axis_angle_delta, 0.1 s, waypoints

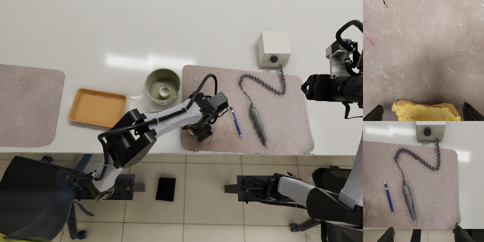R 276 -355 316, 47 0 -88, -1 -100 0, 61. L 238 -32 18, 1 2 -100, -82 -57 -2, 84. Camera -2 16 871, 30 1 -95, 1 -100 -1

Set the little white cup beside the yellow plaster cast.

right position: 0.0 0.1 0.0; rotation: 0.98 0.01 -0.22 0.2; gripper: 6.2
left position: 0.3 -0.4 1.9; rotation: -0.91 -0.40 0.09 2.6; gripper: 8.4
